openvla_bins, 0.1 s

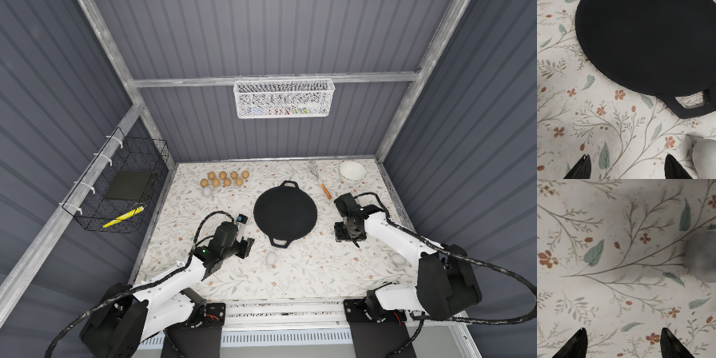R 304 224 866, 12 45 88, 99 -6 -11, 55. L -86 233 858, 41 -2 91, 88 27 -39, 56. Camera 890, -2 -64 -77

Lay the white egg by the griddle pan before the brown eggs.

138 126 130 128 125 124 152 135 135 123 128 132 130 154
